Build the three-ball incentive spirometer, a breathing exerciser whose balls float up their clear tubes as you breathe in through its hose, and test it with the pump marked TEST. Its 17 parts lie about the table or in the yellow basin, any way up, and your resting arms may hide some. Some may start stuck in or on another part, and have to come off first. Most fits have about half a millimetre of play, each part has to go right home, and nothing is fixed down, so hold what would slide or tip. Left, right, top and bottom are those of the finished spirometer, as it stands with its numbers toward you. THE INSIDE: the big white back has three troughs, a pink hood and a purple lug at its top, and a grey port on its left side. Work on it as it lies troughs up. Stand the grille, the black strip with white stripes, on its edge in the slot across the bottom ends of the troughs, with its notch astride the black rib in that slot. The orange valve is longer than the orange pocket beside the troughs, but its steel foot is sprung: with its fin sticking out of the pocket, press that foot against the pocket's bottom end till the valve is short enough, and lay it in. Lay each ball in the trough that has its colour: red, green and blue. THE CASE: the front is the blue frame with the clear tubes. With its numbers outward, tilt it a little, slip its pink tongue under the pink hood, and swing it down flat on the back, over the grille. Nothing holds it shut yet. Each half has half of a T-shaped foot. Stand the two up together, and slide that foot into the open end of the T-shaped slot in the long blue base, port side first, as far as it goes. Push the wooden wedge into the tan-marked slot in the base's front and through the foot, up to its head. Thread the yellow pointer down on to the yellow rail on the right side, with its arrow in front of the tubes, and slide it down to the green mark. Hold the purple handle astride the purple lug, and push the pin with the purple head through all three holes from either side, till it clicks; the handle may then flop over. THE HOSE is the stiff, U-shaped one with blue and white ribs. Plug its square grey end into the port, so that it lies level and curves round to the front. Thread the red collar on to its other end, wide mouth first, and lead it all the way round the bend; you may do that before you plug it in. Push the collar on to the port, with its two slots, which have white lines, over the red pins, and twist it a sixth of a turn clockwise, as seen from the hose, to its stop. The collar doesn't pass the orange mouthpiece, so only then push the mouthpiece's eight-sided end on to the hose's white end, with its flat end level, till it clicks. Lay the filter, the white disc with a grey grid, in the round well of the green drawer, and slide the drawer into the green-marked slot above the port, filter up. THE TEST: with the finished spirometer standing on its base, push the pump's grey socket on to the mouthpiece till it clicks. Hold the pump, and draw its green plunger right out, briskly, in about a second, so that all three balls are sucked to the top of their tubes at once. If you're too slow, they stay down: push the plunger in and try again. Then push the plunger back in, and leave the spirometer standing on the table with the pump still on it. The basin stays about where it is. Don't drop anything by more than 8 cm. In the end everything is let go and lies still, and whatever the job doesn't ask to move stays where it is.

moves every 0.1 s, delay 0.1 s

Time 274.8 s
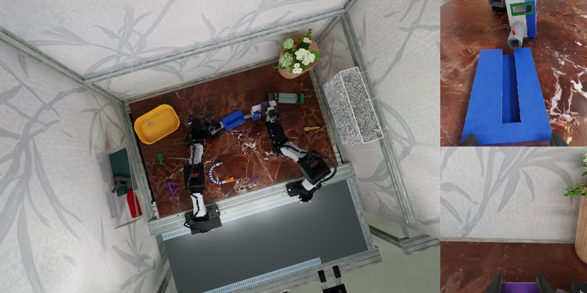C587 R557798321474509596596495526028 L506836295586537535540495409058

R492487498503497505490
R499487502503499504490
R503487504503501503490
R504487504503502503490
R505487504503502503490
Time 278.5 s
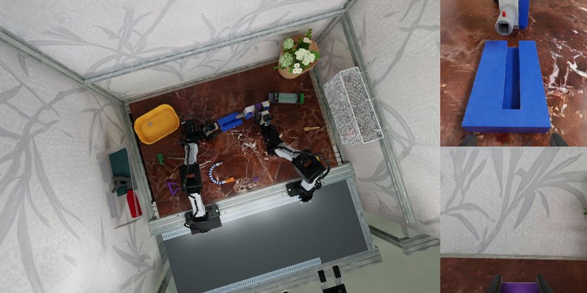C587 R548793318472496596596499528028 L498837292586539534539493408058

R484510499 L498507504502501498500
R487511499 L500507505502501498500
R490511500 L501507506503501498500
R491512501 L501506507503501498500
R490513501 L502505508503501498500
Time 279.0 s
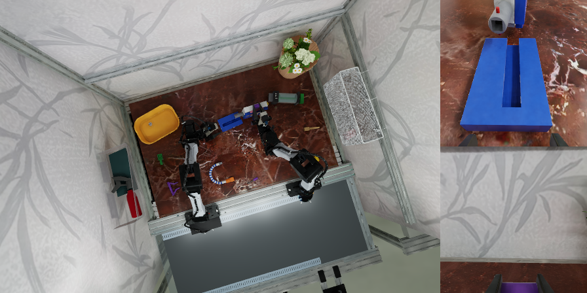C587 R546792317473494596596498527028 L498838292586539534539493408058

R490513501 L502505507
R491512500 L501503507
R494507499 L500502506
R497502500 L499502506
L499503506
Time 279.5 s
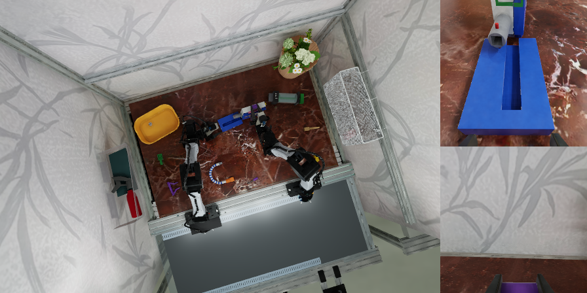C587 R544795317472495596596498528028 L499838293586539534539494408058

L499503506
L499502504
hold
L499498501
L499498501
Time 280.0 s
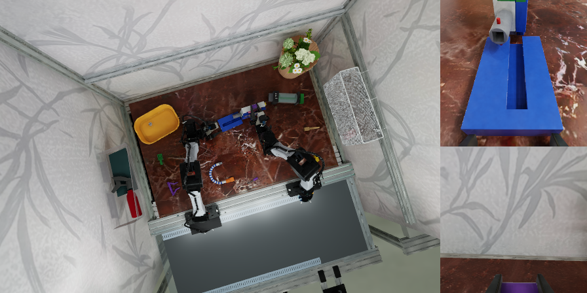C587 R544795318472495596596498528028 L499840294586538534539495408058

L500499500
hold
hold
hold
hold
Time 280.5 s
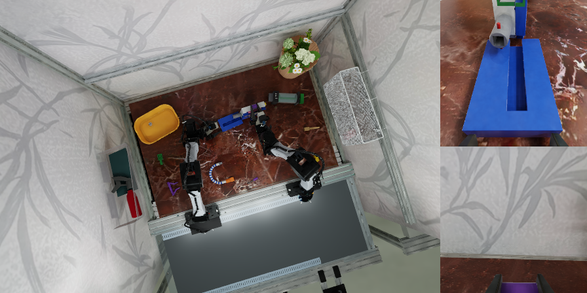C587 R544795318472495596596498528028 L499839294587537534538495408058

R498502498500499501490
R496502497
R495503497
R495503497
R496503497
R497502498
R497502498
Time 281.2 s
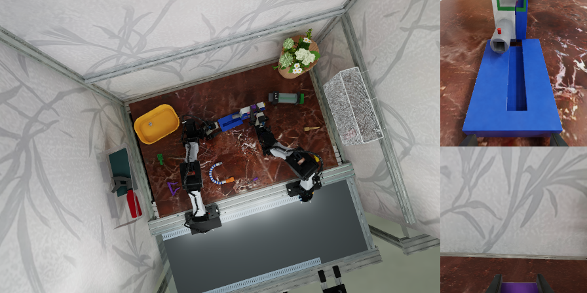C587 R543796317471494596596498529028 L499839294587537534538495408058

R497502498
R497503499
R497503499
R498502499
R499502499
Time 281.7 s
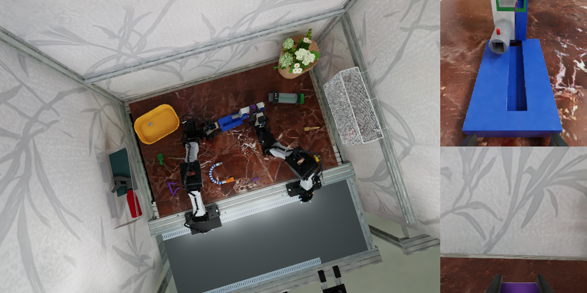C587 R542796317471494596596498529028 L499839294587537534538495408058

R499502500
R500503500
R500502500
R500502500
R500502500
R500502500
R500502500
R500502500
R500502500
R499502500
R497502500
R496502500
R495502499
R497502499
